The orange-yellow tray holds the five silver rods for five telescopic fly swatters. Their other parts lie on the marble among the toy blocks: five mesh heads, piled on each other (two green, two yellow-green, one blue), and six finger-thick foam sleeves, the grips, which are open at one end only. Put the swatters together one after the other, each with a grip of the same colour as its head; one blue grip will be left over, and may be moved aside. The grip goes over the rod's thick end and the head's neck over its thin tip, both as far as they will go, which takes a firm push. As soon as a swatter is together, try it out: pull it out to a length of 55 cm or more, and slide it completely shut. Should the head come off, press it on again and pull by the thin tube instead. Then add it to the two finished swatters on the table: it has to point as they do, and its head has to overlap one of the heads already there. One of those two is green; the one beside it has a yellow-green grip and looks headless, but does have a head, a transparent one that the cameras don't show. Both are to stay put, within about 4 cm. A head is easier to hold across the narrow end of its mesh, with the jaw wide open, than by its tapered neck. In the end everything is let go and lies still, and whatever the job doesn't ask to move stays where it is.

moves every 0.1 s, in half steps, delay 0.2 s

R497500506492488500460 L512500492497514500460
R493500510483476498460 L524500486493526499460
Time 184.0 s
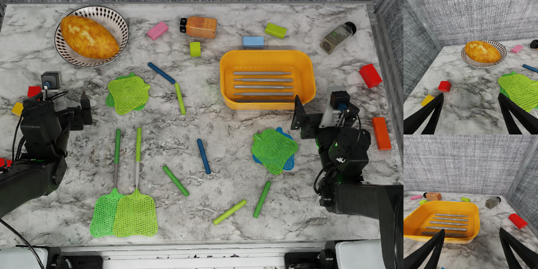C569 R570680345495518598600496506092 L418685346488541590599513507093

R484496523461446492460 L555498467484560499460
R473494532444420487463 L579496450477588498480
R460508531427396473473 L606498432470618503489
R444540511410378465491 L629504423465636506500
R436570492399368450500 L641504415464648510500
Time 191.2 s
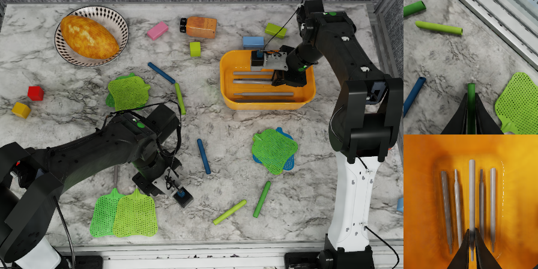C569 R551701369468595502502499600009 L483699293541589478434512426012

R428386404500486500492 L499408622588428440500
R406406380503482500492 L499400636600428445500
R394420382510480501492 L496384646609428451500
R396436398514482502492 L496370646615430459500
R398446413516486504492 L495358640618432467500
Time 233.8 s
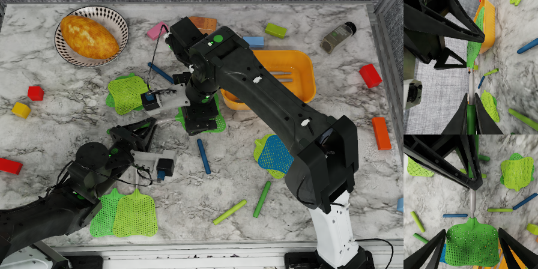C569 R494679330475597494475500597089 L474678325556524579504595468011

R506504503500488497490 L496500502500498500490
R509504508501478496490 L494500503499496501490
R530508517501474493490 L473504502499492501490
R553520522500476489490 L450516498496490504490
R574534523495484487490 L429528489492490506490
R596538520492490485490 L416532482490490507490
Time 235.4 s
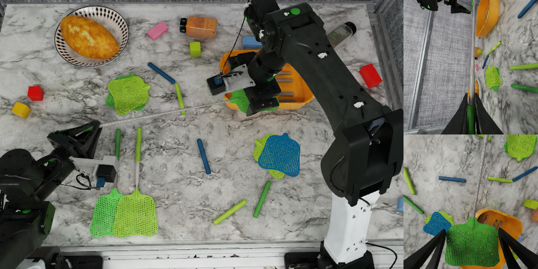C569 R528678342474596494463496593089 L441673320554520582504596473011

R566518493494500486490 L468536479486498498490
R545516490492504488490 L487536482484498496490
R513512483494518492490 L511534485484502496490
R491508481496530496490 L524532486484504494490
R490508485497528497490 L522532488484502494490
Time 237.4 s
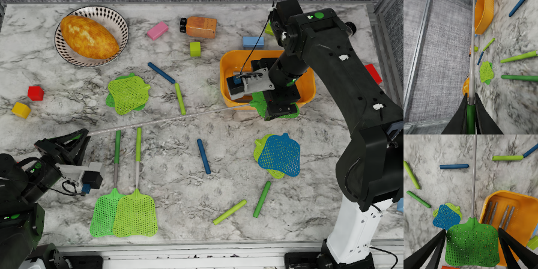C569 R536679339477597493476501597089 L437677317554524580507594467012

R496500502 L504496498
L504496498
L504496498
L504496498
L503496497
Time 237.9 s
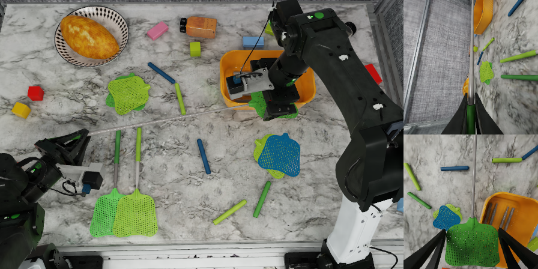C569 R536679339476597493476501597089 L437677317554524580506594467012

L503498497
L503496500
L503498500
hold
R484500499 L516496501
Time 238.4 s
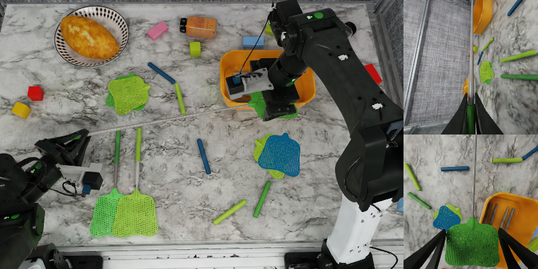C569 R535679339476597492476502597089 L437677317554524580505594468012

R467498494501500501490 L530496503501504499490
R446498491502500504490 L547496505
R432496488500500506490 L554494509501504496490
R422494487500502508490 L560492512
R413494491502502510490 L564490513503502494490
R409490495505504510490 L566486517504500496490
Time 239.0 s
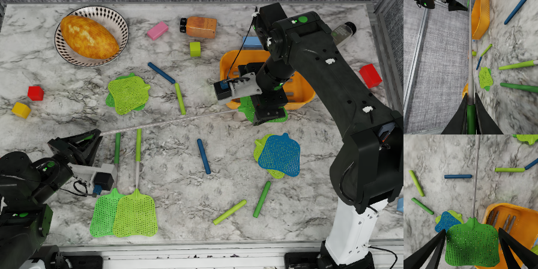C569 R527680335476597489473504596089 L446678318558526577503594466012

R409486501507504510490 L563482520507498495490
R408486505507506510490 L563480523507496495490
R410486506507506510490 L563482523507494495490
R411488505509506508490 L560482523505492494490
R414488505509506508490 L557482523505492494490
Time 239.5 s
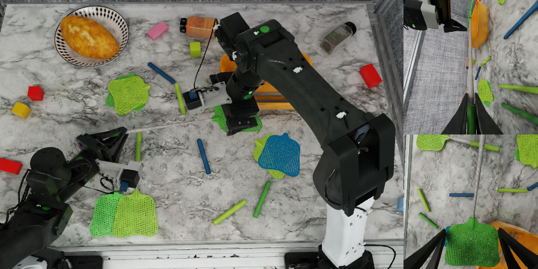C569 R511680330476596487472506596089 L460678320560526575501594466012

R419488504509506508490 L552482524505490494490
R424486509509506508490 L546480527505490494490
R434488510509506508490 L539480525504488493490
R439488509509504508490 L532480524504488493490
R451486506507502510490 L523480516504492490490
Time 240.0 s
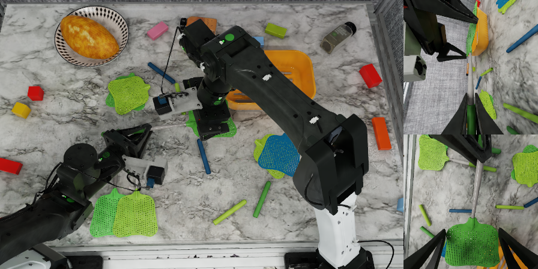C569 R497680327476596487473506596089 L473679322561527574499594466012

R458484504506500511490 L515476514504494490490
R447476492502496521490 L523470505505502486490
R433468478500492527490 L537464496505510486490
R434470480500492527490 L535464497505510486490
R433470481501492528490 L532464497505510486490
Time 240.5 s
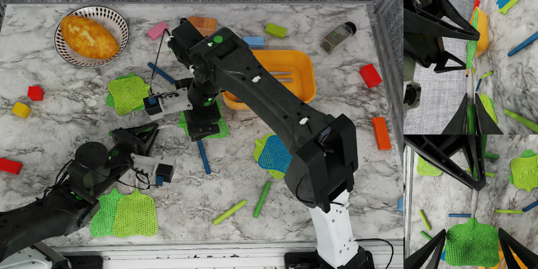C569 R495681327477596487475507596089 L475679322561528575499594466011

R450476498506496520490 L516470506507500487490
R469482512510498512490 L502474515507492490490
R484486520513500507490 L492478520505486491490
R494490527516502501490 L483482525504480493490
R494490527514502502490 L484482523504482493490
R495490526514502502490 L485482522504484493490
R495490523513502501490 L488482519504484493490
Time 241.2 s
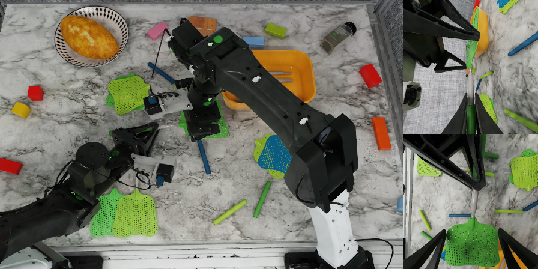C569 R495681327476596487475506597089 L475679323560528575499594466012

R497490521513502501490 L488482519504486493490
R497490521513502501490 L488482519504486493490
R498490520513502501490 L488482519504486493490
R499490518511502500490 L491484516504488493490
R502492513508502500490 L493484513504490493490
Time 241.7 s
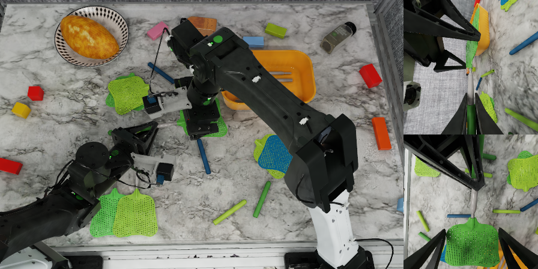C569 R494681328475596489475504597089 L474679323558527577500594466012

R506492508 L496484510504494493490
R507496504 L499488507504496496490
R508496500 L502488504
R510496498 L500488503
R508496497 L501488501
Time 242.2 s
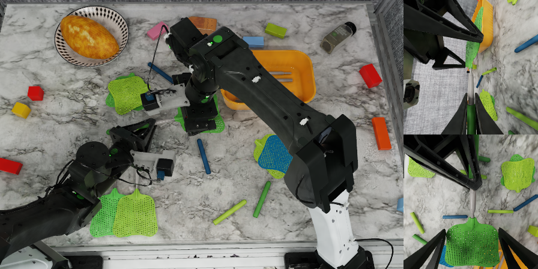C569 R493680330474596493475500597089 L473679325555527579503594466012

R508496497 L500488503
R508498497 L501490501
R508500497 L501492501
R507502495 L500494500
R507506495
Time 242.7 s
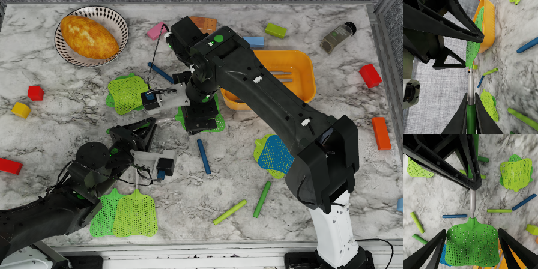C569 R493679331474596494475499597089 L473678325555525580504595468012

R507506495
R506506497
R506506497
R504506496
R503506497497500497514
R500504497
R488504495
R476504494
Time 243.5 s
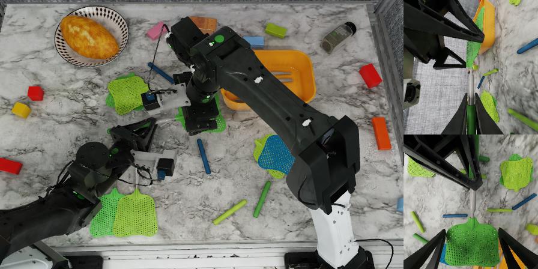C569 R494679330475597494475500597091 L474677325556524579504595468012

R464502494 L497506500
R454504493 L497508500
R460512496 L497510500
R469520504 L496514499
R482520513 L497514497
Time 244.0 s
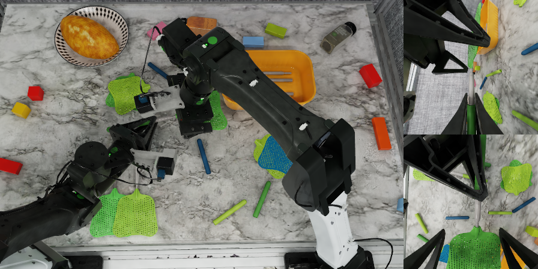C569 R489677327475597493474500597091 L474675325556522580506595470012

R484516518 L497514497
R485512519 L500514497
R485512519 L500514497
R485514519 L500514497
R485514519 L500514497
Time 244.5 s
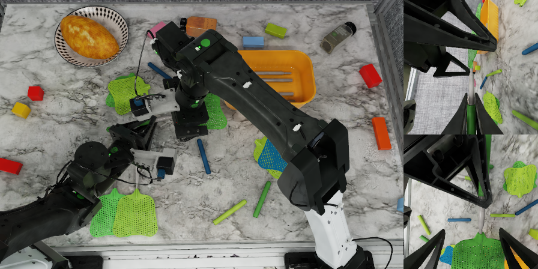C569 R489678326476597492475502597091 L474675325556522580506595470012

R488514516 L497512497
R489508512 L497510497
R492500509 L497508497
R495496506 L500508497
R497498503 L500508497
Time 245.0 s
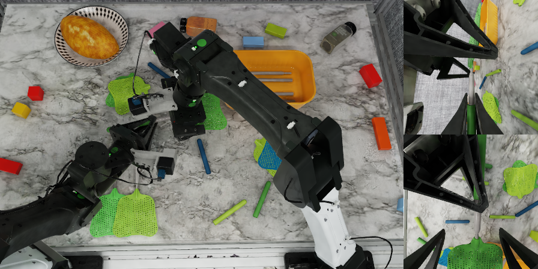C569 R487680328476597492476502597091 L474676325556523580505595469012

L499506499
L499506499
L499504499
hold
hold
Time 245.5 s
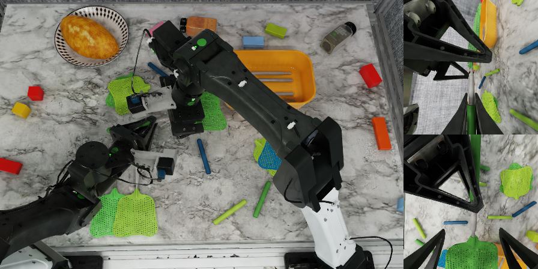C569 R486679329475597493475500597091 L474677325555524580505595468012

hold
hold
R491502497499502499460
R480502495499504499460
R472504495499506499460
R470504494499506499460
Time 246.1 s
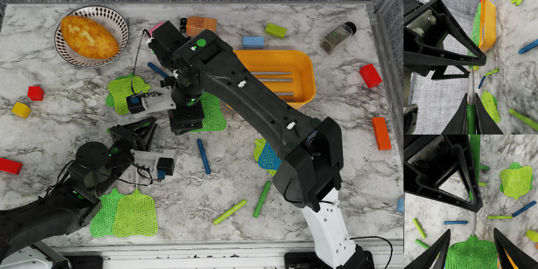C569 R486679328475597494476500597052 L474677325555524580504595468012

R479504497499506499460
R489502498499504499477
R496500499499504499492
R496500499499504499492
R496500499497504500492
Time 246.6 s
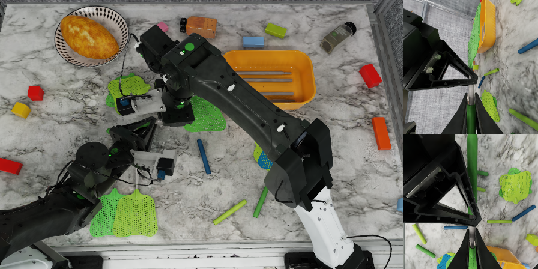C569 R482680328475597494477500597009 L474677325555524580504595468012

R496500499
R496500499
R496500499
R494500500
R494500500
R496500502
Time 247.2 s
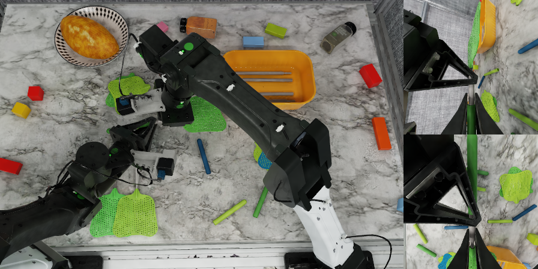C569 R482680328476597494478501598009 L474677325555524580505595468012

R496500502
R496500502
R496500502
R496500502
L500498500500500500521
L500498500500500500521
L500498500500500500517
R503496497
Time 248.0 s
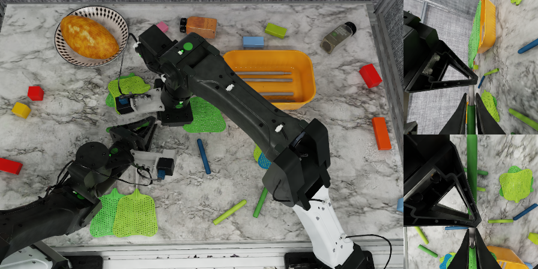C569 R481681328475597494481501598009 L474677325555525580504595468031

R504494498503494500492
R506494500503494500492
R506494500 L495496493
R506496500 L490494485
R506496500 L471490470496500499500
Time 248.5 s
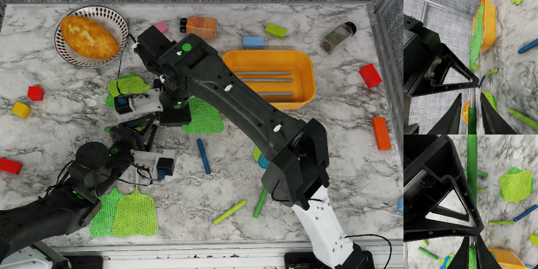C569 R480681328475597494480501598009 L474677325555525580504595468031

R506496500 L455496458487500499500
R503498494501512499492 L426502465462496497500
R500502489500526497492 L409506481438492497500
R491506478501558499492 L391524497401492498500
R482504467504584498492 L386528506380492497500
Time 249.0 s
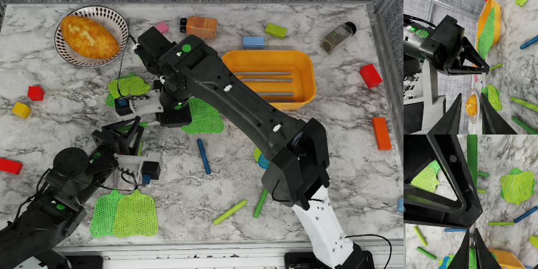C569 R481683327475597493482503598009 L462670321553527580508593463031

R476512453503608497492 L383524506367496499500
R461510466509626503492 L393550477354506498500
R458506480513640504492 L403564454350512500500
R463504487514648505492 L402550444351514501500
R466504487513650507492 L424530438377514500500
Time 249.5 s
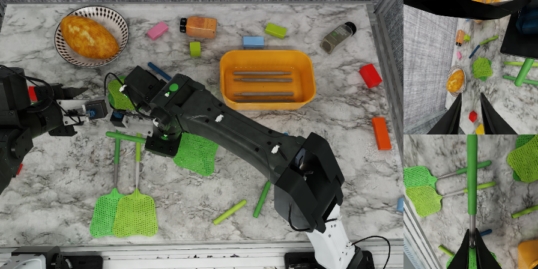C569 R478689313482598504536503593009 L435667335541574554515553416031

R472510483512652505492 L448520427398514498500
R481524485510642504492 L481516414428514496500
R484540491510632501492 L503510418450510495500
R497560500507606498492 L510504436469506496500
R505570507508582497492 L508502459480504495500
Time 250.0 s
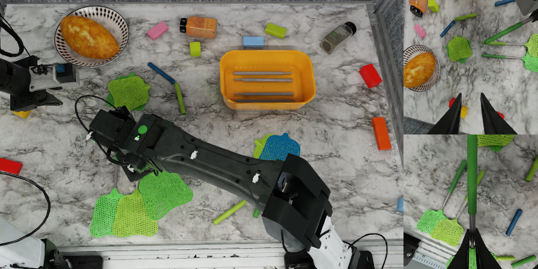C569 R470691304490598518592502540009 L422669334540591511510507401031

R508558515508556497492 L507500471486502495500
R508548518511538497492 L508500477486502495500
R506534517511524497492 L506500481488502495500
R506526514510516495492 L505502488493500496500
R505520513510510495492 L504506493494500497500
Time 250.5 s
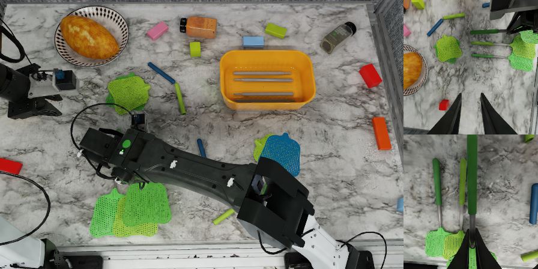C569 R470700303497598520600501508009 L423669330540591504508501400031

R505520513508508494492 L503504497
R506520511508506494492 L503504497
R506520511508506494492 L503504500
R506516508507506495492
R505510507504504496492
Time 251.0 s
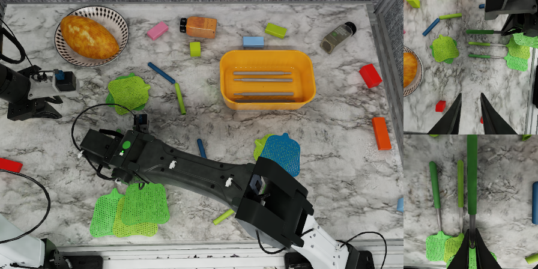C569 R470701304498598522600501505009 L423670329541591501508498400031

R503504506
hold
R499496501
R499494501
R499496501
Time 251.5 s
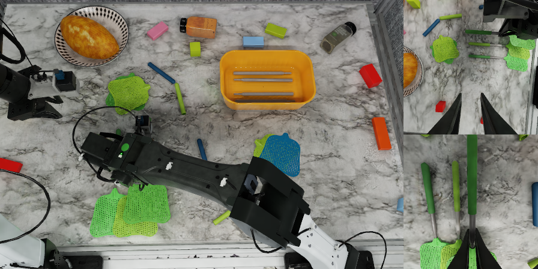C569 R470703305500597524600499503009 L423670329541591501508498400031

R499494501
R499494501
R499496501
R499496501
hold
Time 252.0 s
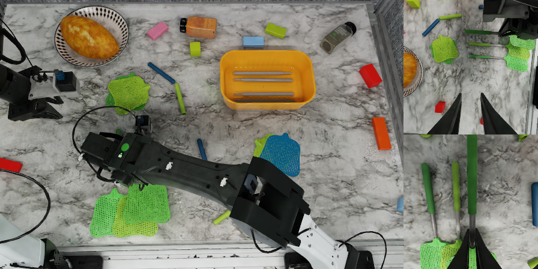C569 R470703305500597524600499503009 L423670329541591501508498400031

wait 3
R500512497
R499526499
R500544497
R503562497
R504562496
R501552499
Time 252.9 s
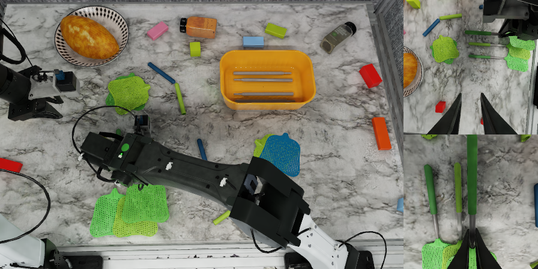C569 R470705305499597524600500503009 L423670329541591501508498400031

R499530499
R499518499
R501514499
R506514497
R506514497
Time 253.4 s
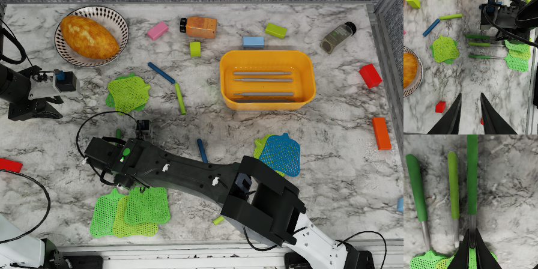C569 R470710305499597524600500503009 L423670329541591501508498400031

R507514495
R504512496
R503508497
hold
hold
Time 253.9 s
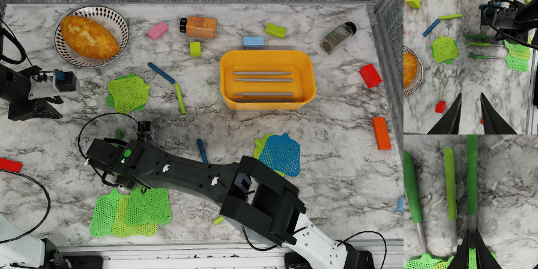C569 R470711305500597524600499503009 L423670329541591501508498400031

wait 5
R501504499
R501504499
R501504499
R503504497500500500514
R503504497500500500512
R501504499500500500510
R499504499
R499504499
R499504499
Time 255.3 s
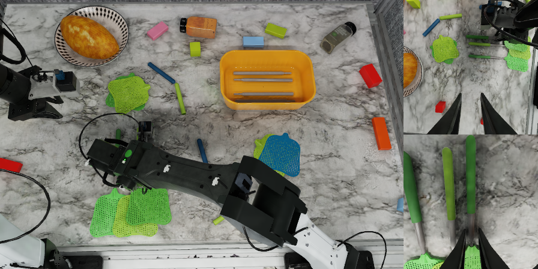C569 R471711305500597525600499503020 L423670329541591501508498400031

R499504499
R500504497
R500486497
R500468497
R516438509499490501500
R532408519500482503500
R569396540500464506500
R601386564503450511500
R621396582505436515500 L520504496501508499500
R617410589506424520500 L538510494500518497500
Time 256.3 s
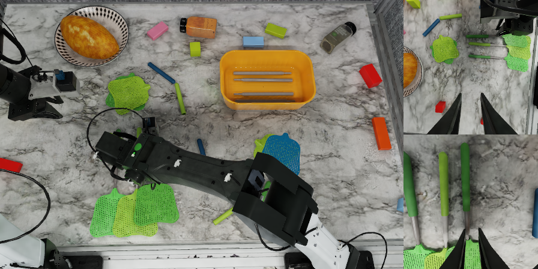C569 R481705308499598521599498515020 L423670329541591501508498400031

R608424587507414522500 L584522488501540496500
R604432582507408522500 L625530485503558494500
R603432580505406521500 L656542481503574491500
R605430575505404521500 L666548482501578490500
R610428569505402521500 L665558484498580490500
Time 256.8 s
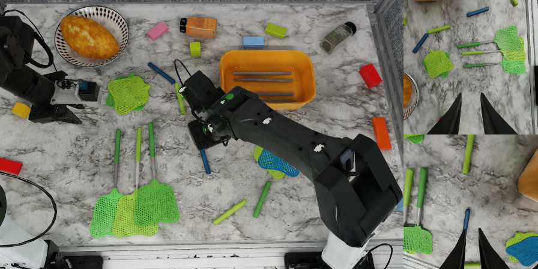C569 R511696328484598514586507550020 L441673325542590490483497402031

R609422568504400523500 L665558487498580490500
R610430567501400520500 L665552492501580487500
R614448554494400516500 L664552491501578487500
R612472535488404513500 L655558486498570490500
R607484523483406512500 L644564478494562495500
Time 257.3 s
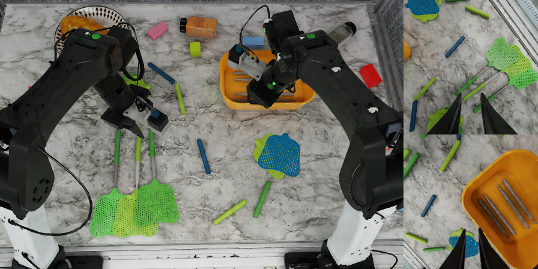C569 R539687350471595505552512584020 L476685322534588467434498425031

R587516507488416510500 L607554476493546496500
R571542495490426510500 L571540479491534497500
R544544476489442509500 L529520483492520500500
R528532485492456509500 L507508493494510500500
R510504490497472506500 L497506492493506502500
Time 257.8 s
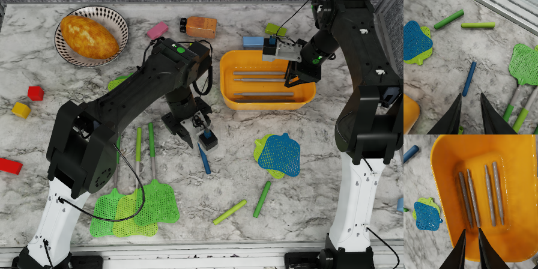C569 R559696359470594486512518598020 L500694319526587458415500448031

R502484489499484504500 L497506492493506502500
R499474486499490504500 L497506492494504500500
R499472486497494503500 L498508493494504500500
R499472486 L498510493496504502500
R499472486 L497510494
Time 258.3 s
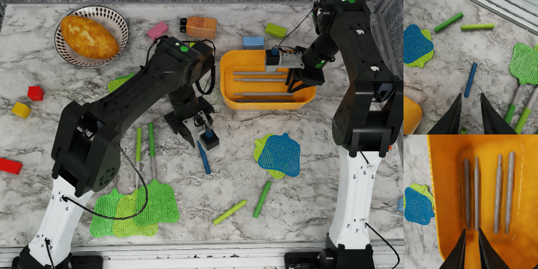C569 R560700360470594483500518598020 L500694319525587457414500449031

R500476489 L499506499
R500482492
R500488494
R500492497
R499494499
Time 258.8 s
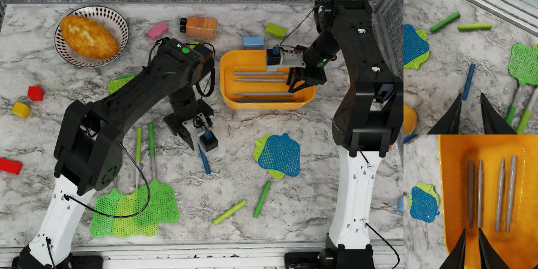C569 R560698358470593481498520598020 L499695318524586455413498450031

R497494500
R497494500
R499494501
R499496501
R499496501
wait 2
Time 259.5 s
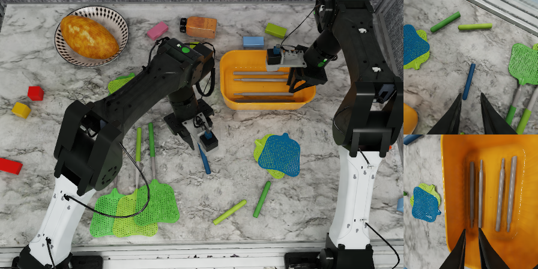C569 R560697358469593481498520598020 L499695318524586455413498450031

R494508497 L503508494
R487516496497502500500 L508516488500502500500
R474538492494502500500 L516536474500506500500
R463556493493504499500 L524552462500508500500
R460564493493504499500 L530558459501510499500
R460564499 L530552468503508497500
R470558503 L522542485504502496500
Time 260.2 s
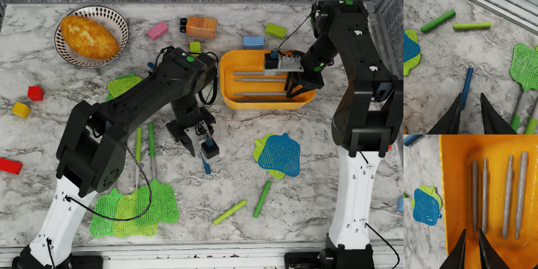C569 R557703355469592476499525597020 L501702313520585452411495454031

R480556504 L515540492
R486546506 L510534495
R488536508 L510528495
R488528508 L510520495
R489522506 L508516494
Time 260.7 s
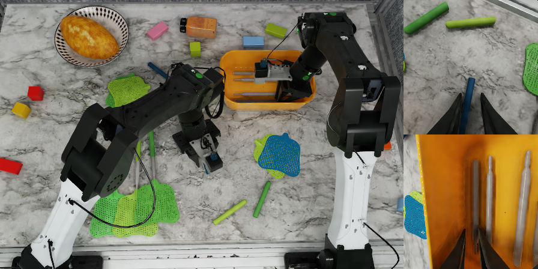C569 R554709354468592475500526597020 L503708311521586453410498456031

R490518505 L505514491
R492518503 L504512490
R492518500 L504512490
R492516500 L503512491
R494516500 L503510491
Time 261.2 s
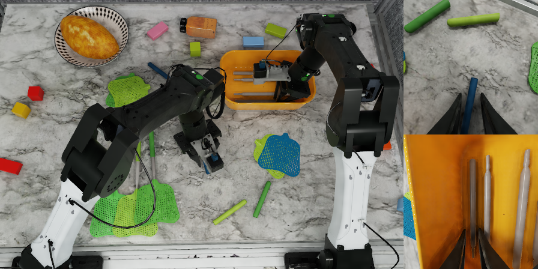C569 R554710355468592477501525597020 L504709311521586454410498456031

R494514500 L501506496
R496514502 L500506497
R497516500 L499506499
R497514500 L497506500
R497514500 L497506500
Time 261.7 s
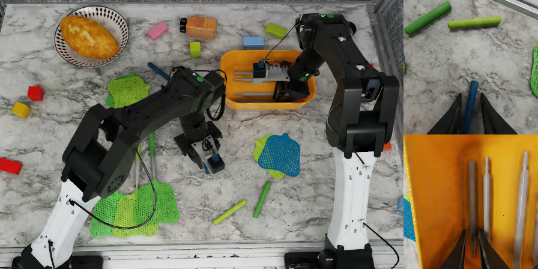C569 R553710355468592477501525597020 L504709310523585453411498455031

R497514500 L497506500
R497514500 L496506502
R497514500 L496506502
R497514500 L497506500
R497514500 L497506500
R497514500 L497506500
R497514500500498500480 L497506500503502503478
R497514500500498500480 L497506500503502503478
R500512497497498500492 L494506500502502504487
R503512497497500497492 L493504502
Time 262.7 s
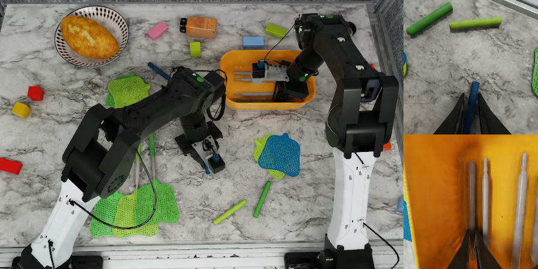C569 R552711355468592478501524597009 L505709310524585453411499455012

R503512497497500497492 L493504502
R503512497 L494504500
R503512497 L494504500502502504506
R503512497 L494504500
R503510497 L494486500504496498500
R503510497 L494468500507490493500
R503510497 L490430505516472480500
R503510497 L491392516526456466500
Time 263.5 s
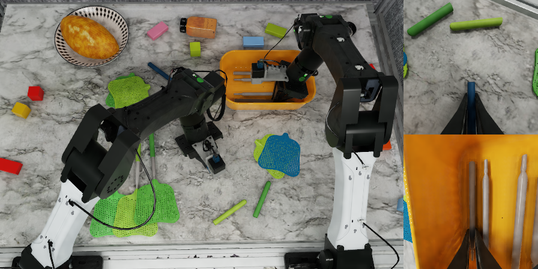C569 R552711355468592478501524597009 L504709309524585453411500454012

R503490497 L484372537542440452500
R503470497 L487360567557428436500
R503420497501500499492 L480374583570422431500
R503368497507500498492 L476392590575420431500
R485334486513496501492 L473400597584420439500
